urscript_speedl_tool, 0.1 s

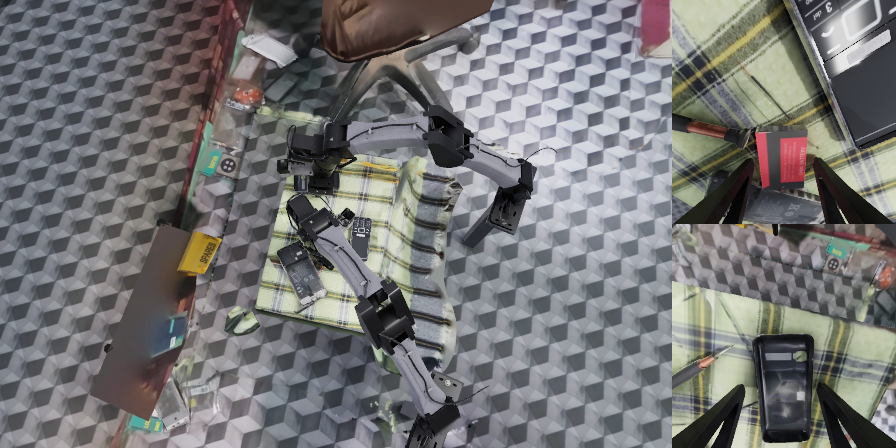R -55 1277 521, -23 97 -1, -1 1 100, 79. L -29 1282 322, 6 100 3, 78 -3 -63, 65. Camera 1296, 0 95 30, 100 0 0

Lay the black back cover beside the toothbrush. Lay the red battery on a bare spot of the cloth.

speedl(in_tool([0.000, 0.000, 0.000, 0.00, 0.00, 0.00]), a=5) # right
rq_move(40) # right
speedl(in_tool([-0.008, -0.001, -0.010, 0.01, 0.01, -0.06]), a=5) # left
rq_move(78) # left
